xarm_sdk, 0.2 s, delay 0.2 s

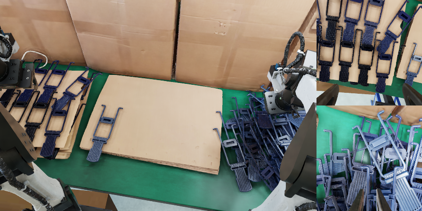R 397 -320 109, 40 -3 -92, 22 -97 13, 19. L 261 421 230, 32 7 -94, 23 -97 1, 94. Camera -111 -32 728, 59 10 -80, 16 -99 0
right.set_servo_cartesian([397.2, -319.7, 108.6, 171.9, -22.0, 15.7])
right.set_gripper_position(172)
left.set_servo_cartesian([260.7, 420.5, 229.5, 179.4, -19.3, 13.3])
left.set_gripper_position(850)

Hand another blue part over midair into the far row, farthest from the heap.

right.set_servo_cartesian([404.0, -320.6, 71.7, 173.4, -22.9, 14.6])
right.set_gripper_position(166)
left.set_servo_cartesian([260.8, 420.5, 229.7, 179.4, -19.3, 13.3])
